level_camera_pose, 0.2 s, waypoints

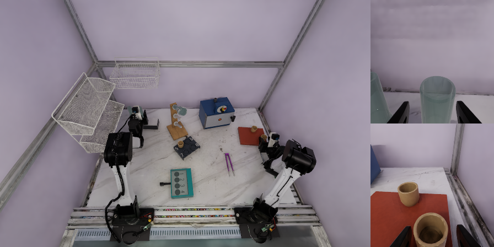R 525 833 550, 1 16 99, 100 -1 0, 54. L -291 739 696, -6 -1 100, 100 0 6, 52. Camera 882, 1 78 63, 100 -1 0
R631708387501516599600499500054 L427685424494499600600500506052

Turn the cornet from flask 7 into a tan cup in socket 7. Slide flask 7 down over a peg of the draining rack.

R631708388501515599600500499054 L428685424494499600600499506052
